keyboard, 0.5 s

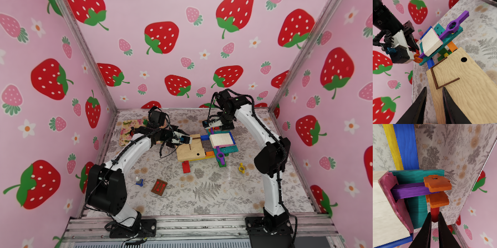R 192 706 551, -4 97 26, -17 -26 95, 14. L -1 673 455, 80 55 23, -18 60 -78, 30. Camera 893, 0 78 63, 100 0 0

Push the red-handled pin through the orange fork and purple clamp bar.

R> x14 L> x1
